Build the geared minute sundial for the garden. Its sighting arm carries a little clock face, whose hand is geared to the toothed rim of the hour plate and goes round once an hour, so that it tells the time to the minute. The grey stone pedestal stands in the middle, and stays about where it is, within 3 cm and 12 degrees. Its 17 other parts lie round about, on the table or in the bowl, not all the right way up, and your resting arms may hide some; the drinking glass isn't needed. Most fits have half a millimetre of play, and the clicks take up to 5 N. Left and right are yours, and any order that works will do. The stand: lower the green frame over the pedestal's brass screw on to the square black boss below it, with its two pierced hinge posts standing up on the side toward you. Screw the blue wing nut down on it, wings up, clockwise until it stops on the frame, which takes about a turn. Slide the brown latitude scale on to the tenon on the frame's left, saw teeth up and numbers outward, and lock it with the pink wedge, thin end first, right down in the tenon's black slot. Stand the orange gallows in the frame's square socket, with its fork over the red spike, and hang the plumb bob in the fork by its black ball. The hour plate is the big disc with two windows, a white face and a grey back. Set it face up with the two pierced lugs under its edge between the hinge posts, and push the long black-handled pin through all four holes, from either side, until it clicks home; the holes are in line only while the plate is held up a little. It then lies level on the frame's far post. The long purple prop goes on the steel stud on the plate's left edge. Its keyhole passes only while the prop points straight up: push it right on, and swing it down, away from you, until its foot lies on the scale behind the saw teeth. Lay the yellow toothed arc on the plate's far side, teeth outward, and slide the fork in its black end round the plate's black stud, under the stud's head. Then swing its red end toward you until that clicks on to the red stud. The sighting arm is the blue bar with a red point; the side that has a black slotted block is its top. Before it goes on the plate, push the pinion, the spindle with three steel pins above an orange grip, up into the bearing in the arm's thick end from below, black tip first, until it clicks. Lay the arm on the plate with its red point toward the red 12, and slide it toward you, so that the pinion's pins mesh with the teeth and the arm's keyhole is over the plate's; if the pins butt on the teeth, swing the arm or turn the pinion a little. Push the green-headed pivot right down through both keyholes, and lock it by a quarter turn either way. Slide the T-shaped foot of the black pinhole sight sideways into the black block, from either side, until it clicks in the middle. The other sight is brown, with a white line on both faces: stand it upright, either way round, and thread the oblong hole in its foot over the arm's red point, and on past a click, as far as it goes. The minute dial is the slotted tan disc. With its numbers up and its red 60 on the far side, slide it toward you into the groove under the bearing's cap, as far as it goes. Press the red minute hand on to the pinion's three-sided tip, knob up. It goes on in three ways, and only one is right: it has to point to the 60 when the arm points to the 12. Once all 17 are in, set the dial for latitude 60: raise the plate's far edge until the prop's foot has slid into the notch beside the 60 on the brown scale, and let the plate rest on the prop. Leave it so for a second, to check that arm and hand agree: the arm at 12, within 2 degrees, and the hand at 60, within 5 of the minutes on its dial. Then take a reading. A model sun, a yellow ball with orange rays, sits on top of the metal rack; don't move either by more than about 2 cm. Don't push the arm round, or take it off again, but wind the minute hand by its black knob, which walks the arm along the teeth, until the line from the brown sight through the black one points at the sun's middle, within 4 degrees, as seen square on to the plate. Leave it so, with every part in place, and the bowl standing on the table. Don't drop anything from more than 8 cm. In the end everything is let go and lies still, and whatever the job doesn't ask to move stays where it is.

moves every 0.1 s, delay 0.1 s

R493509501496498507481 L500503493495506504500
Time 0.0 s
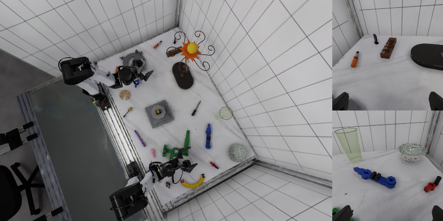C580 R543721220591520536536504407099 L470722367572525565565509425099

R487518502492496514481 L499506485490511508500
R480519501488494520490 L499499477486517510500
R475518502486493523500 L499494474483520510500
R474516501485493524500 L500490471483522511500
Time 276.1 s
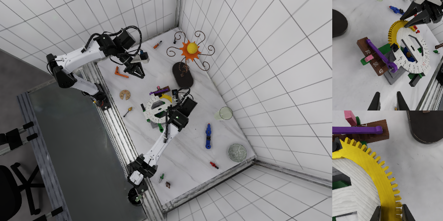C580 R515707294490587548598500519026 L468688331561561449478451415020

R492495513504498501490
R491494515505498502490
R490493516506497502490
R488492518506497503490
R486491520507496503490
R484490522508496504490
R483490523509496504490
R481488525510495504490
R479488527510495505490
R478486529511494505490
R477486530512494505490
R500500500500500500490
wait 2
R498500502
R499500499499501500490
R500501496498502500490
R500501493497503499490
R501502490497504499490
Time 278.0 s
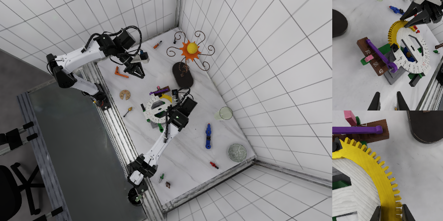C580 R515707294490587547598501519026 L468688331561561449478451415020

R500504490496504499490
R500506490495505499490
R498506489495506500490
R496507487494508500490
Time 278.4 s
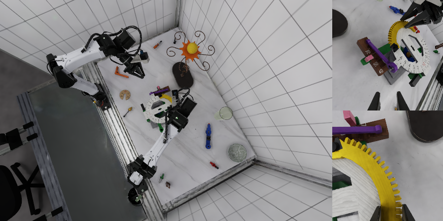C580 R514707293491587548599501516026 L468688331561561449478451415020

R494507486494508500490
R493507486493508501490
R493508486493507501490
R492508486493506501490
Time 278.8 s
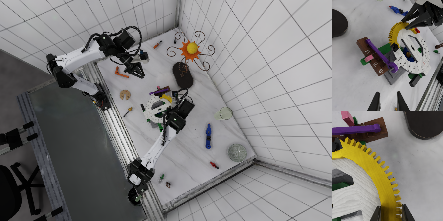C580 R514707292494587549599501510026 L468688331561561449478451415020

R491508485493506502490
R490509485492506502490
R488510484492505503490
R486510484491504504490
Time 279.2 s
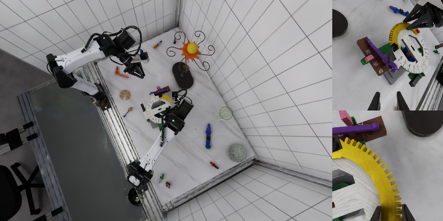C580 R513707291496587549600501506026 L468688331561561449478451415020

R486510484491503504490
R485511483490502505490
R482512482490502506490
R483512482490502506490
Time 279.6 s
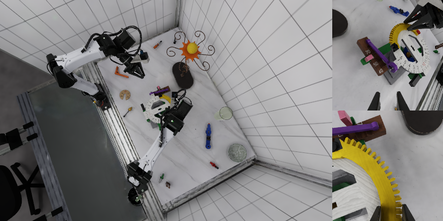C580 R512707291497587549600502504026 L468688331561561449478451415020

R481512482490501506490
R478513481489500508490
R475514480488500509490
R473515478488500510490
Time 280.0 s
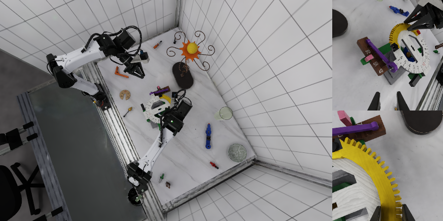C580 R512707290497587549600502503026 L468688331561561449478451415020

R472515478487499510490
R469515477487499511490
R467516476486499513490
R464517474485498514490
R461517473484498515490
R461518473484498515490
R458518471483498516490
R455519470483498517490
R453519469482498519490
R450520467481498520490
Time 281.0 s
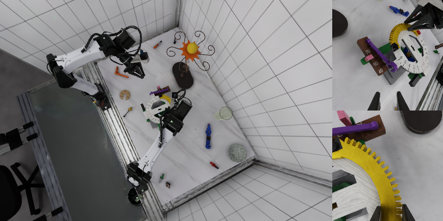C580 R512707290497587549600502502026 L468688331561561449478451415020

R450520468481497520490
R447520466481497521490
R444521465480497522490
R500500500500500500490
hold
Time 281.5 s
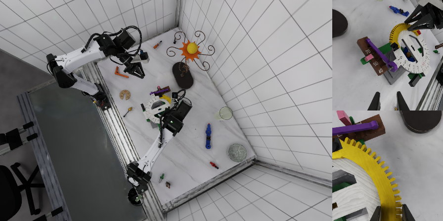C580 R512707290498587549600502502026 L468688331561561449478451415020

R498501500
R496501499
R498501499
R500500500500500500490
R500500500500500500514
R500500500500500500510
R500500500500500500509
hold
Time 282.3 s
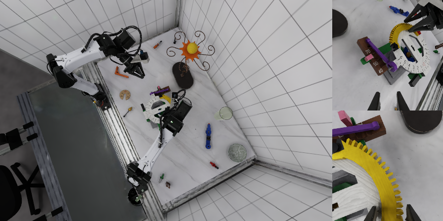C580 R512707290497587549600502502036 L468688331561561449478451415020

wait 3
R502485488
R503469477
R508468475499508503500
R514468476500515506500
R516480480499520510514
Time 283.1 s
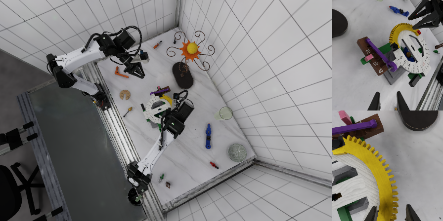C580 R515701286499587549600504496036 L468688331561561449478451415020

R515491484498522512514
R515499486498523514508
R516505488497524515500
R517509488497524515500
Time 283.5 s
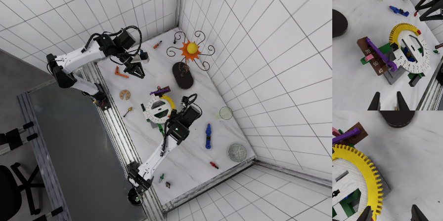C580 R521698282501587549596513474050 L468688331561561449478451415020

R518511489497524515500
R517511489498524515500
R518509490498524515500
R519509491499524514500
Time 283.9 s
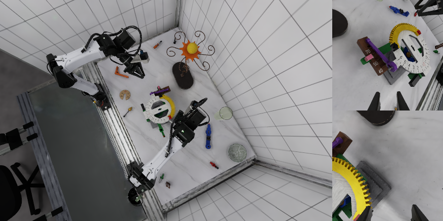C580 R527700278502588547584524452050 L468688331561561449478451415020

R520509491499524514500
R518511488498524515500
R516511486497524515500
R515512485497524515500
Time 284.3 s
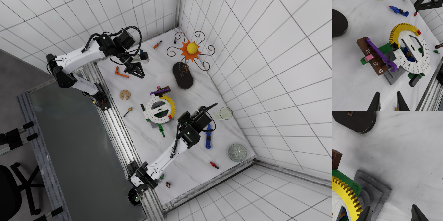C580 R533702276503588547567533433050 L468688331561561449478451415020

R515512485497524515500
R516512486498525515500
R517512487498525515500
R516513486498525515500
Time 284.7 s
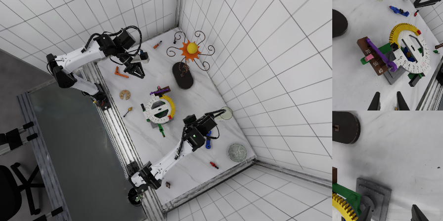C580 R538704271503589545544539419050 L468688331561561449478451415020

R516512486498525514500
R515513485498524514500
R516512485499524514500
R516512485499525514500
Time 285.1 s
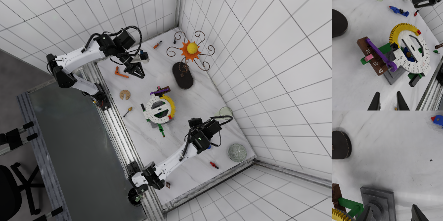C580 R544706268503590544519543412050 L468688331561561449478451415020

R516513484499525514500
R515513484498525514500
R515513484498524514500
R515514484498525514500
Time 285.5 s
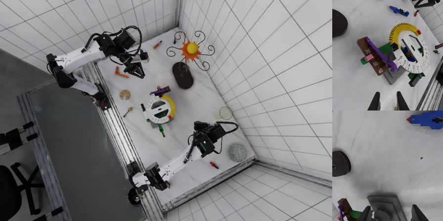C580 R549709263504590543492544410050 L468688331561561449478451415020

R514515483498525514500
R514515482498525514500
R514514482499525514500
R514514482499525514500
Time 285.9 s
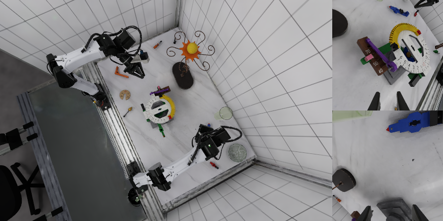C580 R554711259504590542465541416050 L468688331561561449478451415020

R514515482499525514500
R513517481498525515500
R511519481498525515500
R511518480498525515500
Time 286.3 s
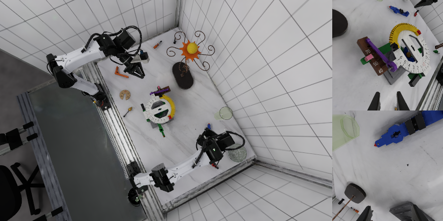C580 R559714254504591542441536428050 L468688331561561449478451415020

R512515481499525514500
R512515480499525514500
R512515480499525514500
R510516480499525514500
